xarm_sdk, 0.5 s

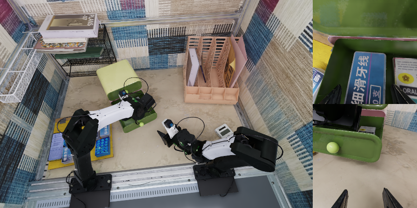R 216 -73 99, 74 59 -32, 62 -78 0, 50. L 348 120 114, 58 44 -68, 50 -86 -13, 73. Camera -150 -21 901, 55 -3 -84, -10 -100 -2
right.set_servo_cartesian([215.6, -72.5, 99.3, 179.9, -71.1, 38.4])
right.set_gripper_position(466)
left.set_servo_cartesian([347.8, 120.3, 114.2, -169.2, -46.0, 22.2])
left.set_gripper_position(680)

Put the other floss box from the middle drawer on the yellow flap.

right.set_servo_cartesian([215.6, -72.4, 99.5, 180.0, -71.2, 38.3])
right.set_gripper_position(474)
left.set_servo_cartesian([345.4, 119.4, 104.0, -169.5, -46.3, 22.3])
left.set_gripper_position(673)
